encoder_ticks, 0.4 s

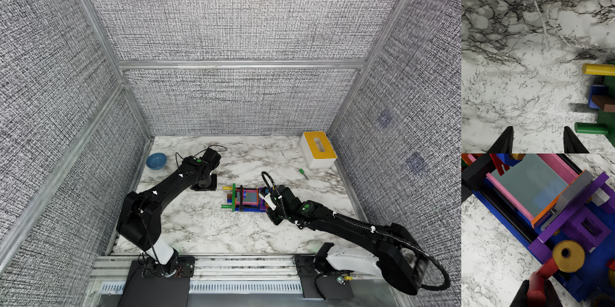R joints 43 67 32 -22 0 0, 210 -115 73, 40 35 -85, 67 -74 0, 14. L joints -29 92 72 -58 -7 -28, 299 165 130, 24 1 -97, 1 -100 -1, 43. Camera -138 52 897, 64 0 -77, 0 -100 -1
2532,2816,2413,1793,2046,2048,14,1722,3094,2868,1390,1964,1724,43

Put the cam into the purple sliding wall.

2496,2857,2438,1804,2022,2022,0,1722,3094,2868,1390,1964,1724,44
